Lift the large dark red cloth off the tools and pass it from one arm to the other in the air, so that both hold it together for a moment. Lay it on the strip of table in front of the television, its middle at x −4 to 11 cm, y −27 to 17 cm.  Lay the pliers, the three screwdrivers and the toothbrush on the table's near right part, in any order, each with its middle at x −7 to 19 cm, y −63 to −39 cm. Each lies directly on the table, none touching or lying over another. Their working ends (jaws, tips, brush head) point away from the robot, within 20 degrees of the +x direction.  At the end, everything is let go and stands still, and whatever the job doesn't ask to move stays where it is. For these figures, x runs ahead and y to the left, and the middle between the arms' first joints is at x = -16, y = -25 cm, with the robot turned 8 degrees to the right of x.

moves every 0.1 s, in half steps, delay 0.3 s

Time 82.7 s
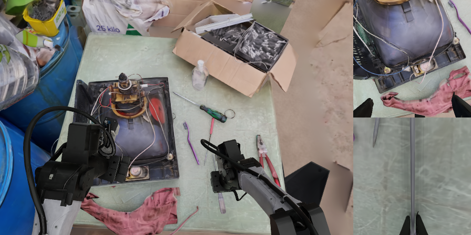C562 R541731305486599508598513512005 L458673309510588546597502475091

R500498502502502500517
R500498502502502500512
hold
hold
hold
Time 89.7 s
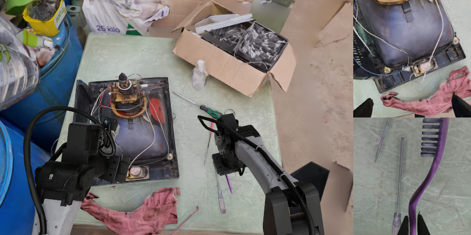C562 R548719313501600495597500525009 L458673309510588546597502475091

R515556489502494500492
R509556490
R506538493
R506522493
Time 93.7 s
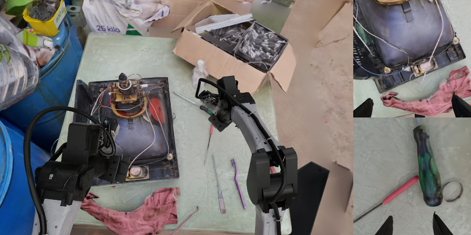C562 R543719366496596529569481570045 L458673309510588546597502475091

R477484511504490501500
R477484509503492503500
R478486507503494503500
R478486507503496503500
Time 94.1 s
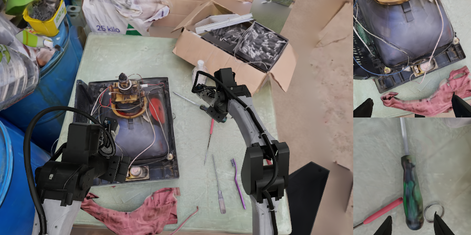C562 R541719374496594533561476575046 L458673309510588546597502475091

R480488505
R487492503
R496498501
hold
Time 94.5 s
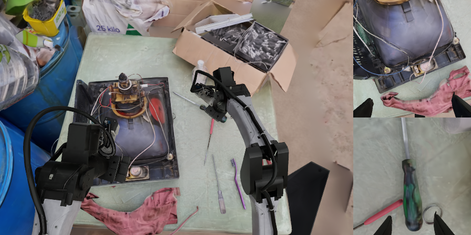C562 R540717375495594534560475576046 L458673309510588546597502475091

hold
hold
R503518505496500499500
R503536511492500498500
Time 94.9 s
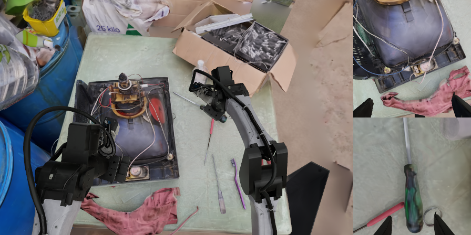C562 R538717375494593535559475577046 L458673309510588546597502475091

R504552517494500499500
R503558519
R501548519
R500538523
R502518517
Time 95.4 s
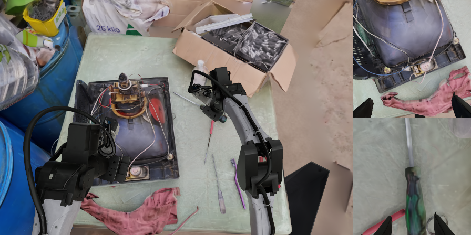C562 R538725376494595530559479578046 L458673309510588546597502475091

R503506513
R504496509
R504494509
R504496509
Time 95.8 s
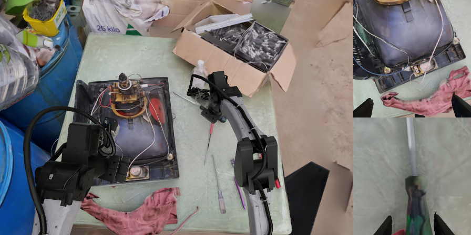C562 R538730378494595530559479578046 L458673309510588546597502475091

R504496509
R504496507
R503498505
hold
hold
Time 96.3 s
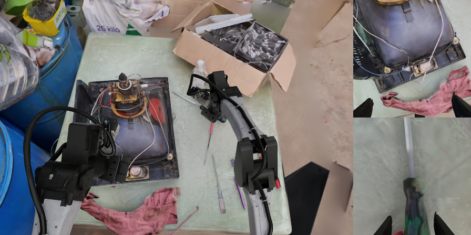C562 R538730378494595531559478578046 L458673309510588546597502475091

hold
hold
R500500500498500500460
R500500500498500500460
R500502498498500500471
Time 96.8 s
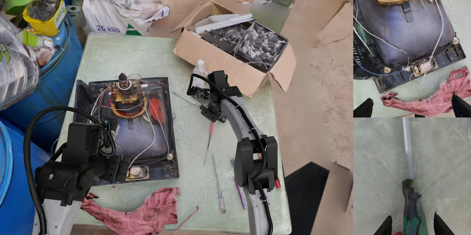C562 R538730379494595532559478578046 L458673309510588546597502475091

R501502496498500500471
R501502496498500500471
R501502496
R501502496
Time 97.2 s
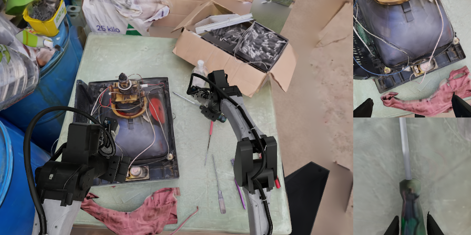C562 R537729380494595532558477578030 L458673309510588546597502475091

R501476496
R501448496
R507418487502504500490
R513396481508510502490
R531410436510522502490
R547410403516534502490
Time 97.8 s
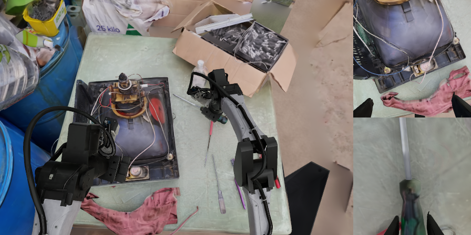C562 R538727377495596527558481579030 L458673309510588546597502475091

R564422376515544500490
R574442368513550499490
R577462365509554496490
R578472363507556496490
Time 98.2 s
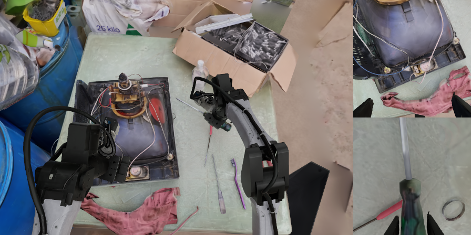C562 R541721364496596527564482575030 L458673309510588546597502475091

R577472367509556496490
R576470369511556497490
R576472369514556495490
R576478369514554495490
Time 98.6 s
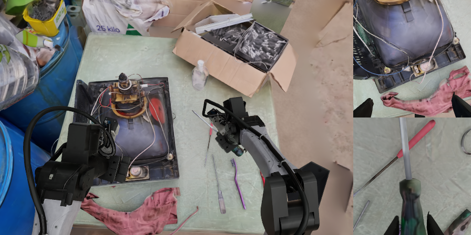C562 R551718340503597526579482559030 L458673309510588546597502475091

R575482366512554495490
R575486366510554494490
R569506375508550494490
R564524386508544494490
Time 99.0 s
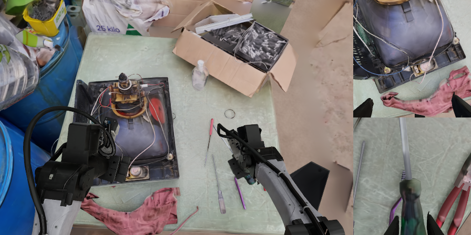C562 R561716317510596526591480538030 L458673309510588546597502475091

R546548423505532495490
R532562456505522495490
R518564484505512495490
R514564485501510494490
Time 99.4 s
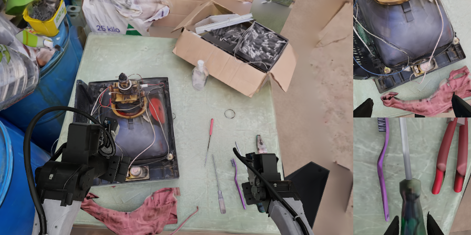C562 R571718297516596524596480517030 L458673309510588546597502475091

R514544485500508494490
R515522483498508493490
R513506489501508494490
R514504493503508495490
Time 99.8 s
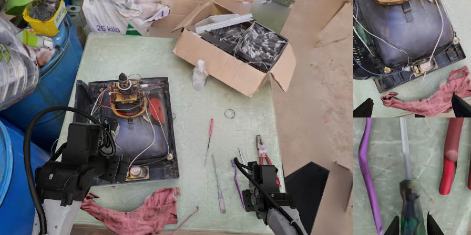C562 R572727294517595526597480512030 L458673309510588546597502475091

R514504493503506495490
R512504493501506494490
R510502492501506494490
R509500496503504495490
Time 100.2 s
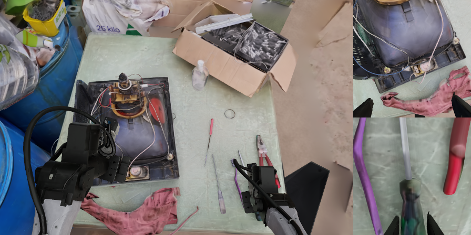C562 R572729294517595525597480512030 L458673309510588546597502475091

R505498497
hold
hold
hold
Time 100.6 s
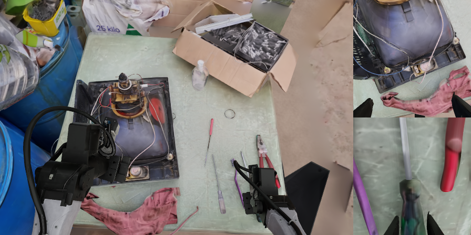C562 R573730293520595525597477509030 L458673309510588546597502475091

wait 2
R500500502500500502514 L527506507499500498500
R500500500500500502512 L554512516495500497500
R498500501500500502510 L588522526491498494500
L604528536489492493500
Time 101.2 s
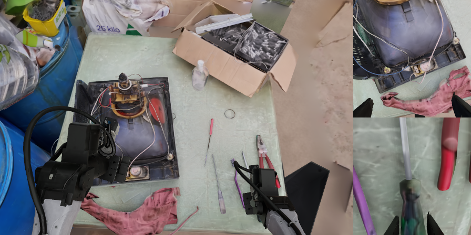C562 R574729293521594525597476509030 L458673309510588546597502474091

R491474494 L613524543491488494500
R487448486 L614518545494484492500
R489410495506502501500 L616518546494484492500
R493382513514504503500 L616518546494484492500
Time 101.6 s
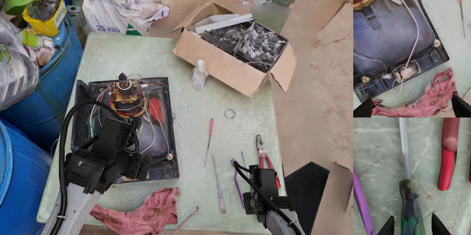C562 R574729292521595524597476509041 L474678312516591539595497468091

R528372530520516509500 L618520546492484492500
R559372544523526514500 L620522547492486492500
R582376551524532520500 L621528553494488490495
R584380552523526524500 L620536557494488490495
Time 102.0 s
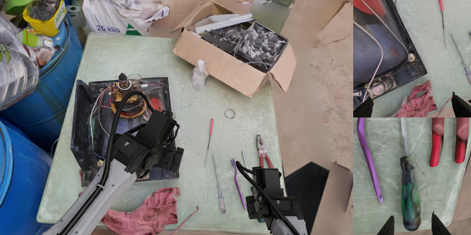C562 R574716288521595522597478507041 L495683318518592534595493470091

R581386553520522526500 L611550569494490492484
R577388554522520526500 L604564578495492495487
R560408550519514521500 L587580590497494495473
R545426542518508519500 L575590595497496495479
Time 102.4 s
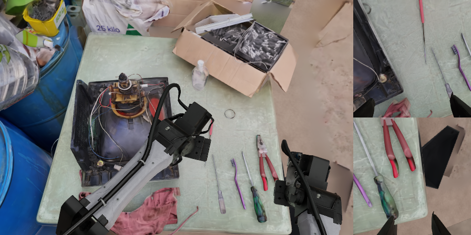C562 R589696294520594528597486480041 L515689326520593530596488474083

R520458528511502513500 L562596598497498497469
R505478520508496508500 L555598602499498498478
R495490513505494505500 L537582590500498498480
R497492512505494505500 L525564574500498498489
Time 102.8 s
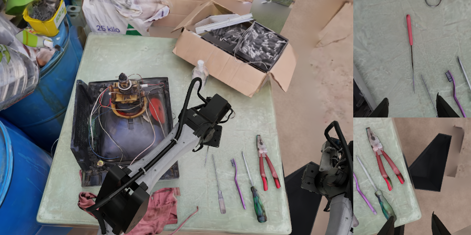C562 R600682300515593534594496467041 L529703341521593529596486476048

R498492510503496505500 L513532547500500498495
R500492510503496503500 L508512527
R500494508 L499506512
R500496506 L498508510
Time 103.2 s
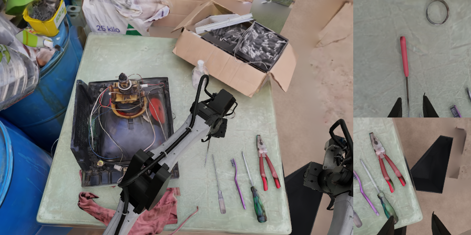C562 R601681301513593536595499467041 L537717354521593529596485478022

R501498504 L496512507
L496512507
L496510507
L497508505
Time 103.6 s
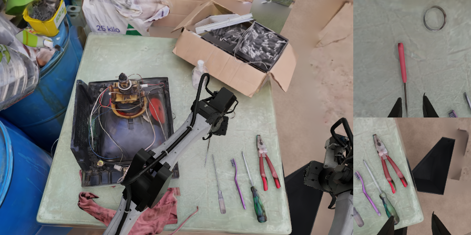C562 R600680302512592537595501469041 L537716355522593529596485477022

L498504501
hold
hold
hold
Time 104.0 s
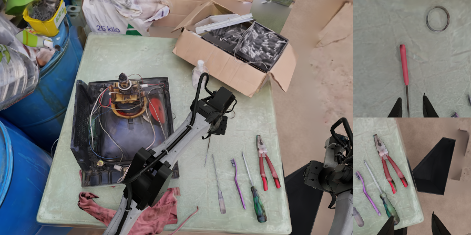C562 R600680302511592537595501469041 L537717356521593529596485477022

L499516504500496500500
L496532507498492500500
L497548512498492500500
L498566510496492501500
L497572505493494502500
L498570501493494504500
L496552499493496504500
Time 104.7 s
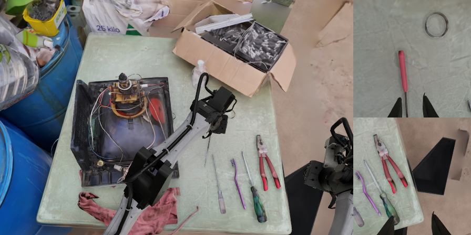C562 R600680302511592537595501469041 L538719358523592531596483478022

L497530497495496503500
L498510500
hold
hold
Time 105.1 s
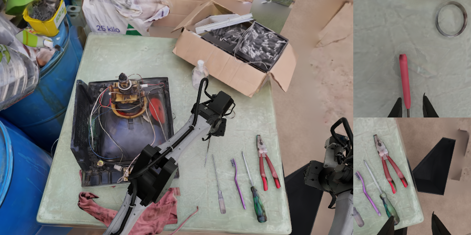C562 R600680302511592537595501469041 L538729359521594528597485479022

L497502503500494498500
L495506505500492498500
L491512504499492498500
L485516500498492500500
L486518497496494501500
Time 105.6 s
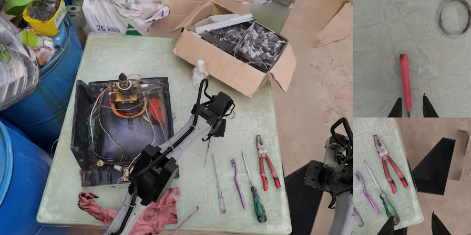C562 R600680302512592537595501469041 L538729359521593529597484480022

L489514493
L493508494
L493508494
L493508494
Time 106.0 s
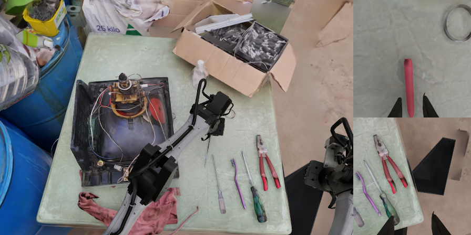C562 R600680302512592537595501469041 L537730360521593530597483482022

L493508494
L493508494
L493508494
L495506495
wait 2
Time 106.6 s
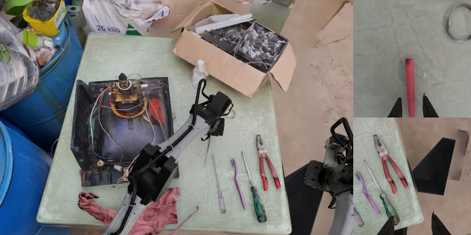C562 R600680302512592537595501469041 L537731360521593529597483483022

hold
L499500498500500500478
L499500498500500500478
L502498499500502500493
L502498499500502500493
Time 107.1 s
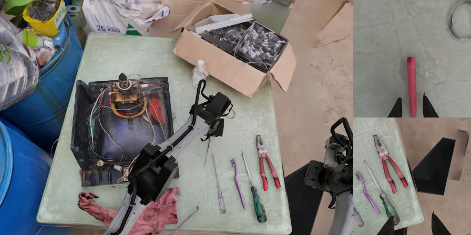C562 R600680302512592537595501469041 L536731360520594529597484484015

L502498499500502500493
hold
L502498499
L502470499
L502440499
L510404492503514497493
L524374494510526492493
